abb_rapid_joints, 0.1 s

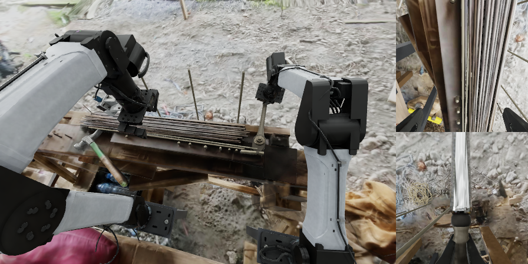R joints 10 149 115 -37 5 18, 559 -149 -55, 34 -3 -94, -16 -99 -3, 12. L joints 2 87 76 -80 1 -88, 257 240 156, -1 -1 -100, 100 1 -1, 94. Camera 54 2 563, 42 18 -89, 20 -97 -10
T_ROB_R: MoveAbsJ [9.8,148.6,115.3,-37.1,4.9,18.3], vmax, fine, tool0;
T_ROB_R: g_MoveTo 12.2;
T_ROB_L: MoveAbsJ [2.4,87.4,76.5,-79.9,0.8,-88.0], vmax, fine, tool0;
T_ROB_L: g_MoveTo 94.0;

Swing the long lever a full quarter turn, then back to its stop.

T_ROB_R: MoveAbsJ [11.5,150.0,118.3,-39.1,6.6,15.3], vmax, fine, tool0;
T_ROB_R: g_MoveTo 51.7;
